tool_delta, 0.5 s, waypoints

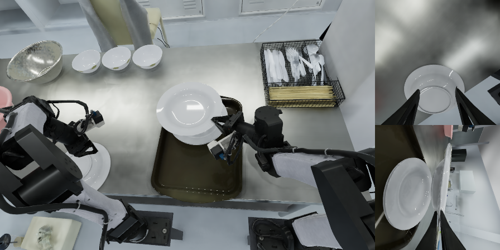R 16 579 349, -77 25 59, -19 -97 17, 4. L -431 613 304, 13 98 11, 67 -1 -74, 62. Camera 713, -11 86 50, 99 13 0

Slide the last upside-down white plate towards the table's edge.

R492474505503494499496 L505499484504505501501
